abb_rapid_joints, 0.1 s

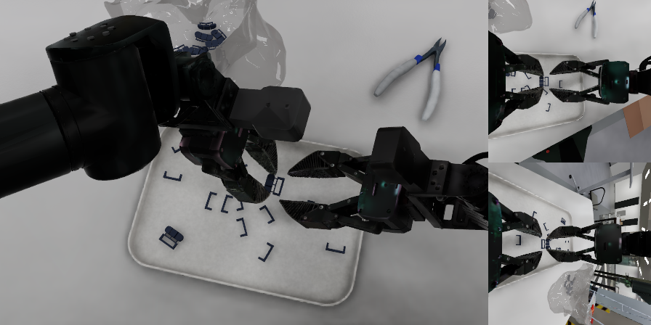R joints -43 -43 78 -84 -40 -1 25, 440 -2 45, 23 84 -50, 97 -26 0, 37. L joints -72 31 -94 -87 19 31 -54, 449 30 51, -10 -36 -93, -97 26 0, 27. Camera 152 -6 852, 37 8 -92, 3 -100 -7
T_ROB_R: MoveAbsJ [-43.4,-43.0,78.2,-84.3,-40.0,-1.4,25.1], vmax, fine, tool0;
T_ROB_R: g_MoveTo 36.8;
T_ROB_L: MoveAbsJ [-72.5,31.2,-94.2,-86.8,19.1,30.7,-53.5], vmax, fine, tool0;
T_ROB_L: g_MoveTo 27.3;

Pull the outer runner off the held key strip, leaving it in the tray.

T_ROB_R: MoveAbsJ [-43.5,-41.9,78.3,-83.7,-39.8,-1.0,24.8], vmax, fine, tool0;
T_ROB_R: g_MoveTo 36.7;
T_ROB_L: g_MoveTo 16.2;
